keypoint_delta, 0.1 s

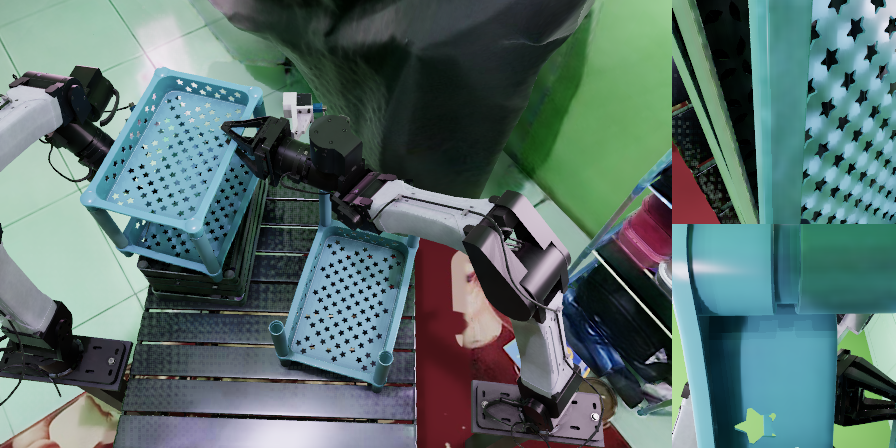R -158 717 547, -91 1 42, 1 100 0, 35. L -316 851 526, 53 83 -16, 80 -55 -24, 12. Camera 984, 0 88 48, 100 0 0

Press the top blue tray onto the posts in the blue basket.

R499489499501538501500468501 L500500500490507503510493497
